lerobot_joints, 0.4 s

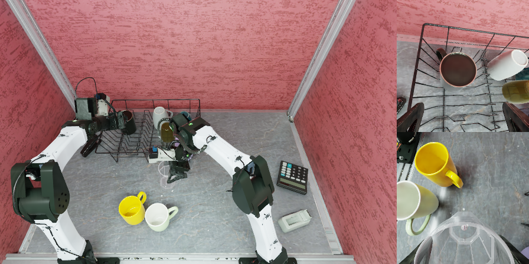R joints 38 121 113 -71 -35 -60, 292 48 149, -26 54 -80, 96 24 -15, 79. L joints 2 106 85 -20 12 -7, 526 289 180, 75 -17 -64, -4 -98 21, 94. Camera -107 -58 879, 63 -1 -78, 0 -100 1
{"right_j1.pos": 38.2, "right_j2.pos": 121.3, "right_j3.pos": 112.9, "right_j4.pos": -71.4, "right_j5.pos": -35.4, "right_j6.pos": -60.3, "right_grip.pos": 80, "left_j1.pos": 2.0, "left_j2.pos": 105.7, "left_j3.pos": 85.1, "left_j4.pos": -19.7, "left_j5.pos": 12.2, "left_j6.pos": -6.8, "left_grip.pos": 95}

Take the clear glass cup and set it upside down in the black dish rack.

{"right_j1.pos": 31.4, "right_j2.pos": 118.2, "right_j3.pos": 109.4, "right_j4.pos": -67.3, "right_j5.pos": -47.2, "right_j6.pos": -53.7, "right_grip.pos": 39, "left_j1.pos": 7.3, "left_j2.pos": 93.4, "left_j3.pos": 66.9, "left_j4.pos": -9.9, "left_j5.pos": 27.2, "left_j6.pos": -10.4, "left_grip.pos": 95}
